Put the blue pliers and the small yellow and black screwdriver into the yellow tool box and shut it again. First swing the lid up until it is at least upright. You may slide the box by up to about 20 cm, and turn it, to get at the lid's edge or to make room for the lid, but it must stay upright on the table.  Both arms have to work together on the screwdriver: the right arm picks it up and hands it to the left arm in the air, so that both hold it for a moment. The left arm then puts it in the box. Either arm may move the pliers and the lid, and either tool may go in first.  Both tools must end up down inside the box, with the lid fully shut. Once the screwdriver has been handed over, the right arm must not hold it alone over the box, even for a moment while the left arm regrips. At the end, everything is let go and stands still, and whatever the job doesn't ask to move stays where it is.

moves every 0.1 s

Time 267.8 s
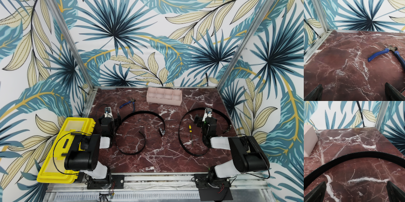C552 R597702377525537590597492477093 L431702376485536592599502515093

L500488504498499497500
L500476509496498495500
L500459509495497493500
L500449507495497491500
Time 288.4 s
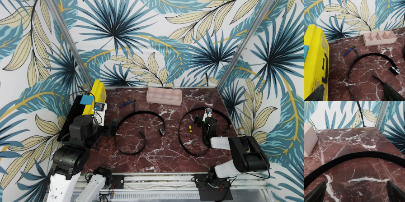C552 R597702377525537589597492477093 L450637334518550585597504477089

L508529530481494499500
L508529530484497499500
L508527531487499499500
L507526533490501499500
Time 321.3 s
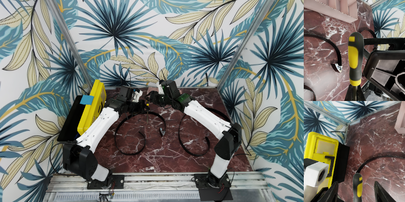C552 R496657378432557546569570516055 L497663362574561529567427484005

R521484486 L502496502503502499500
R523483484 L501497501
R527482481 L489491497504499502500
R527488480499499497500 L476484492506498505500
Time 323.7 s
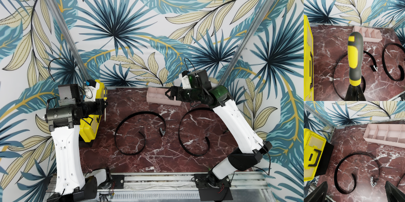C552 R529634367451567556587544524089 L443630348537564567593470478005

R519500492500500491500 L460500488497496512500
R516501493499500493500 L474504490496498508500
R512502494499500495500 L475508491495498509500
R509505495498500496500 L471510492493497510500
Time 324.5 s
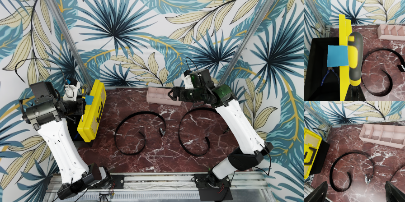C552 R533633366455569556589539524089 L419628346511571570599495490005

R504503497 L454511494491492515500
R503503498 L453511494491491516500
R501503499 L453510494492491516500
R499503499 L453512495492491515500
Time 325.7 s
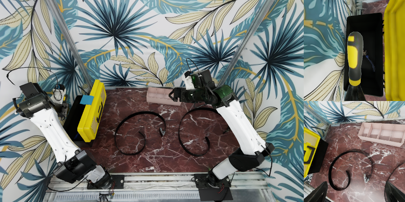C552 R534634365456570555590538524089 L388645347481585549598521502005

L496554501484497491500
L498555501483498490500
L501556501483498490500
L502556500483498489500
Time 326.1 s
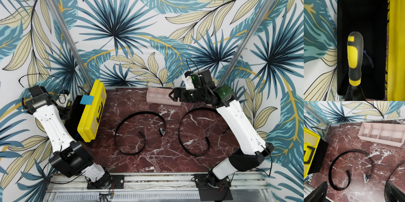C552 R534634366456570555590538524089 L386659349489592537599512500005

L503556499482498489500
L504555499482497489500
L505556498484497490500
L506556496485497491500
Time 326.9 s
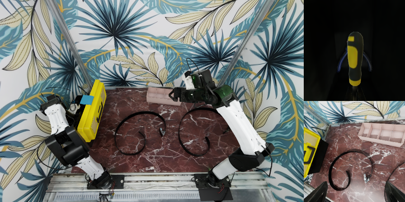C552 R534633366456570556589538524089 L387689351503598517600498498005

L503553497495497499500
L502552498496497499500
L502548498496497499500
L502540497496497499500
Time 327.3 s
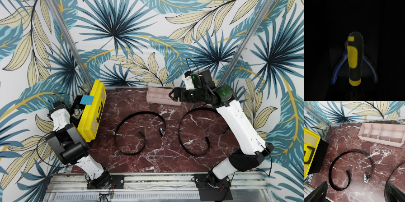C552 R534634366456570556590538524089 L387702352503598517600497498005

L503534496496497500500
L504530495496497499500
L506528492495497499500
L506526491494497498500
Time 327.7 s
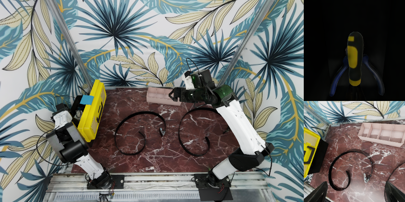C552 R534634366456570556590538524089 L386708353501598519600499498005

L507522490494497498500
L508521489494498498500
L509522488493498497500
L509522488493498497500
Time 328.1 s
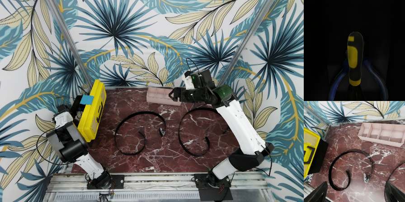C552 R534634366456570556590538524089 L385711354501598520600499498005

L509523488493498497500
L510521487493498497500
L510518487493498497500
L510515487493498497500
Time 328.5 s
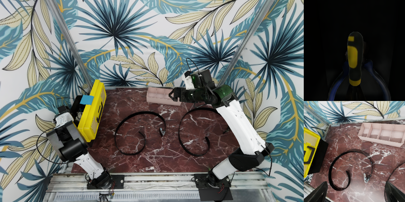C552 R534634366456570556590538524089 L385713354501598520600500498005

L510514487493498497530
L510514486492498496530
L509513487493498497519
L506509490494498498500
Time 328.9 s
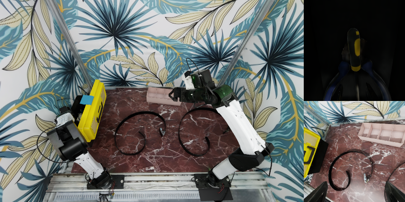C552 R534634366456570556590538524089 L386716353502599517600498499034

L504504492496498498500
L502501496
L501500498
hold
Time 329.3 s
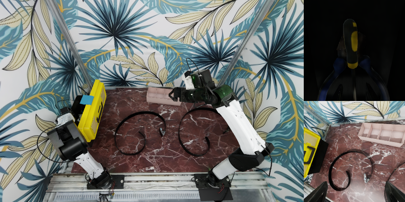C552 R534633366456570556590538524089 L388717351503599514600497501034

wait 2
L499499501
L499499502
L499499502
L499499502
L499498502
L499498502
L499498502
L499498502
L499499501
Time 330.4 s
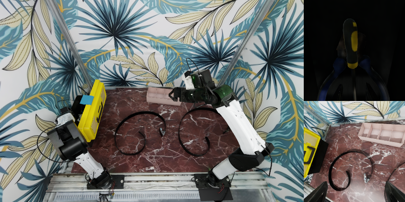C552 R534633366456570556590538524089 L387717351503599514600497501034

hold
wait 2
L500482500
L500465500
L500443497501501501500
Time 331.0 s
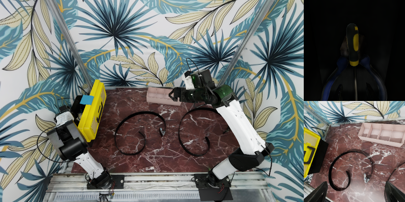C552 R534633366456570556590538524089 L387712352503599514600497501034

L503429492502501501500
L506420486502501501500
L507419483502501501500
L508422483503500500496
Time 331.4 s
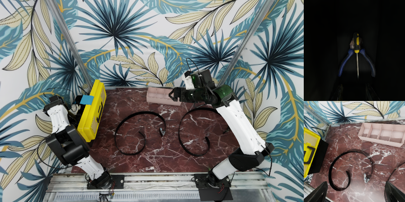C552 R534633366456570556590538524089 L385688353498598519600501500033

L511425484505501500500
L514425490512502502488
L516424495517503503491
L517423500522503505488
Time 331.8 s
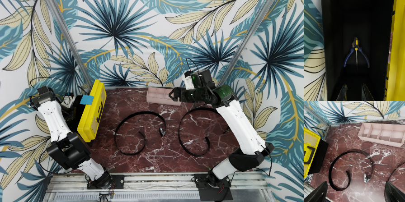C552 R534633366456570556590538524089 L387665352495595530600505500020

L515422505524503506490
L517423508525503507489
L518423510526503507492
L529440509521502507494
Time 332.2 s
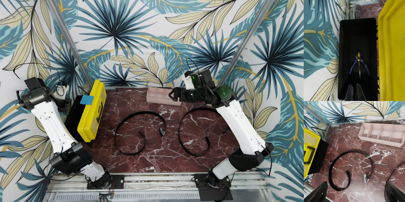C552 R534633366456570556590538524089 L390643355488585552599514500003

L538456508516502507495
L545468508512501508500
L527479505508498507500
L522487504506495508500
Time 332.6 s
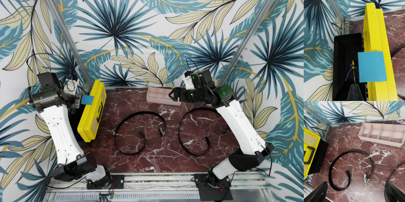C552 R534633366456570556590538524089 L405634357487579560598520495000

L523493504504494508500
L532494504503495510504
L535490503505494510500
L531489502505492511500
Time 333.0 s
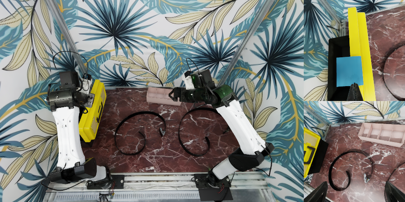C552 R534633366456570556590538524089 L420635359483579559596527492000

L529490502505491511500
L528494502504490511500
L527497502504489512500
L524501502503489511500
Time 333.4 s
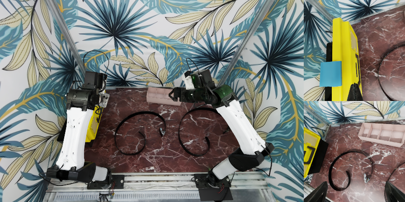C552 R534633366456570556590538524089 L435634360476575561593536492000

L512516504500489512500
L500530505497488513500
L493537504496489514500
L488537507498491514500
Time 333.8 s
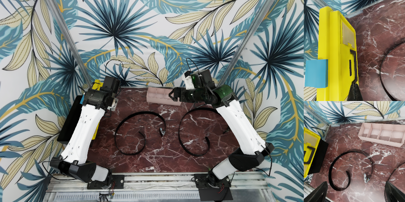C552 R534633366456570556590538524089 L438645361463577553588547493000

L486535509499493513500
L484531510500493512500
L476513509503495508500
L467500508505496506500
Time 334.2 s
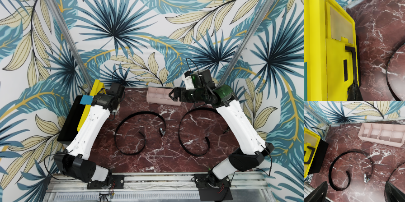C552 R534633366456570556590538524089 L435656362455576547584554494000

L461491506505497503500
L463486503505499502500
L466483501505501500500
L466483501504502498500
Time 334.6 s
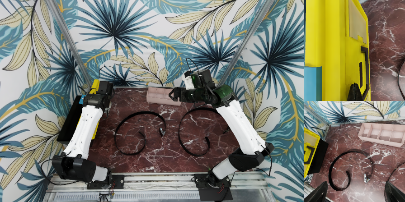C552 R534633366456570556590538524089 L425655363453576546584554497000

L458485500503501499500
L453485500503500499500
L453488500503500499500
L455491501503501499500
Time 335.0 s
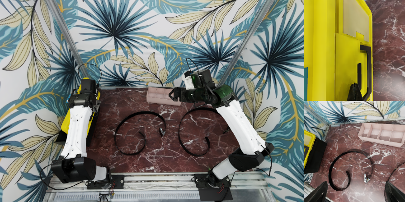C552 R534633366456570556590538524089 L410653363457578545587549498000

L457497503503502499500
L456502503501502500500
L456510503500501499500
L457516503
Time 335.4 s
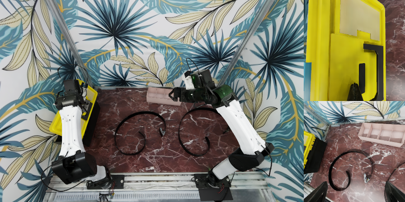C552 R534633366456570556590538524089 L397654362460579546589545500000

L460522504499502498500
L462527504499502498500
L466532504499502497500
L470536503498502497500
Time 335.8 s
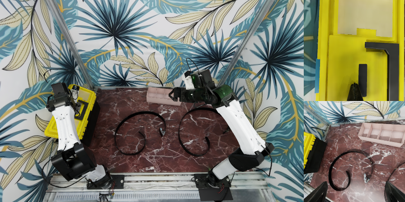C552 R534633366456570556590538524089 L385661362461581544590543501000

L477534503499503497500
L480532504500503497500
L484528504501502498500
L486524503
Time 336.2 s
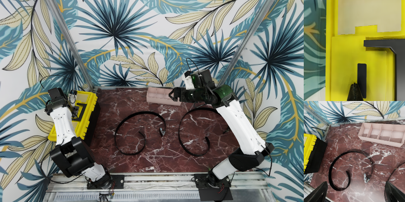C552 R534633366456570556590538524089 L379671362465584542592539499000

L488520503502501500500
L490517504
L490515504502501500500
L491516503
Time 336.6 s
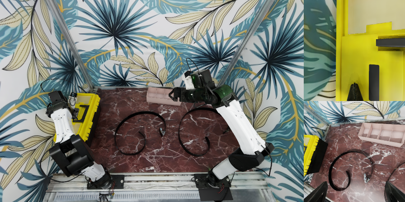C552 R534633366456570556590538524089 L377676362466584542593538499000

L492513503
L493511502
L496511501
L497511499
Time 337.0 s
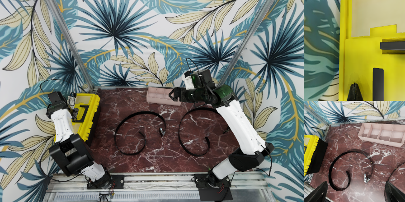C552 R534633366456570556590538524089 L376676363465583544592539500000

L505488495499501499514
L512466491499500498514
L524449486502499494535
L534440483507498490526
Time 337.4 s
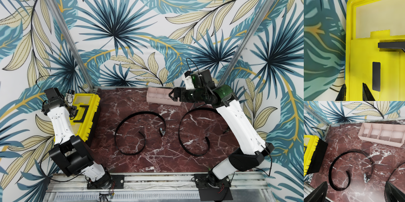C552 R534633366456570556590538524089 L378667362467583544593537500031

L544448478511496484540
L549455476513495479528
L551460477515495476540
L551461480516494475528
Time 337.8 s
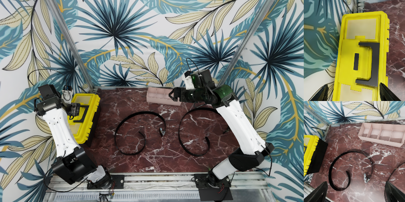C552 R534633366456570556590538524089 L390654356479583552598520508083

L538472486513496482516
L523481492509497488500
L512490497506499494500
L505494499504499497500
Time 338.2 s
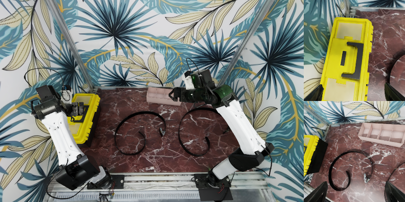C552 R534633366456570556590538524089 L397649353487581557599507512092

L503493500504499499500
L502493500503499499500
L501493499503500500500
L501494499
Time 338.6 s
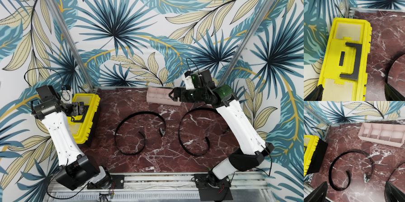C552 R534633366456570556590538524089 L398649353489581558599505512092

L500494499
L499496500
L498499501
L498500501
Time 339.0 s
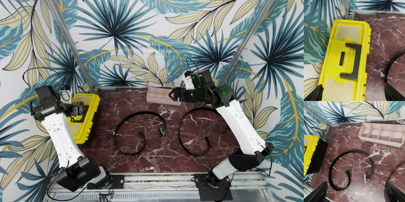C552 R534633366456570556590538524089 L398648353488580559599505513092

L498500501
L498500502
L499500501
hold
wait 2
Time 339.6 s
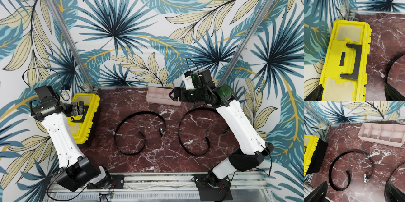C552 R534633366456570556590538524089 L398648353488580559599506513092

hold
hold
hold
hold
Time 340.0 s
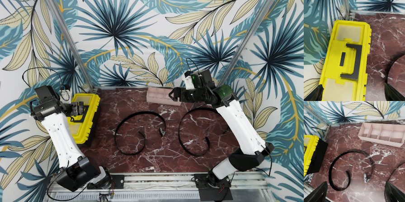C552 R534633366456570556590538524089 L398648353488579559599506513092

hold
hold
hold
hold
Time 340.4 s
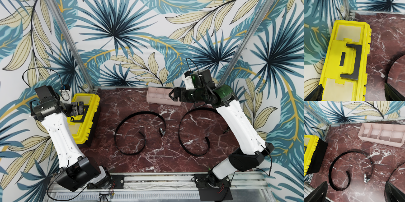C552 R534633366456570556590538524089 L398648353488579559599506513092

hold
hold
hold
hold
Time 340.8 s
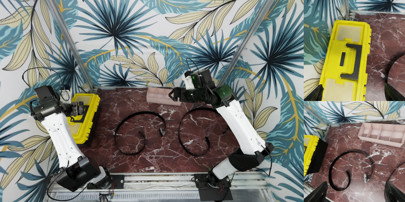C552 R534633366456570556590538524089 L398648353488579559599506513092

done
